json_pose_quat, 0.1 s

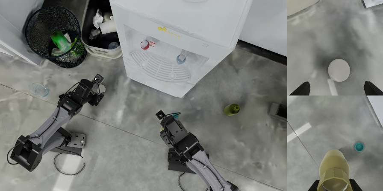R 121 -177 180, 22 23 -95, 72 -69 0, 40. L 262 188 81, 48 -25 -84, -49 -87 -3, 75. Camera 81 -69 1447, 13 2 -99, 15 -99 0
{"right": {"position": [0.121, -0.177, 0.180], "rotation": [0.063, -0.907, -0.388, -0.149], "gripper": 0.040}, "left": {"position": [0.262, 0.188, 0.081], "rotation": [0.060, 0.927, -0.248, 0.275], "gripper": 0.075}}

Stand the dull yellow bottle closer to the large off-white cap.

{"right": {"position": [0.112, -0.145, 0.175], "rotation": [0.083, -0.870, -0.458, -0.162], "gripper": 0.000}, "left": {"position": [0.256, 0.188, 0.072], "rotation": [0.070, 0.931, -0.250, 0.255], "gripper": 0.076}}
